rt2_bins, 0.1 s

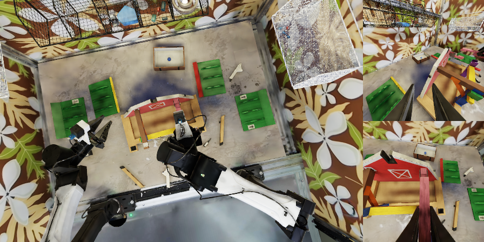R 282 -82 214, 68 -1 -73, 3 -100 5, 18. L 360 194 208, 66 -74 -17, -74 -67 7, 34. Camera 248 -70 867, 8 -2 -100, -21 -98 0

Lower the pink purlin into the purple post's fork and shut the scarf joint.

0 130 126 125 127 128 128 255 128 128 128 128 128 128 161
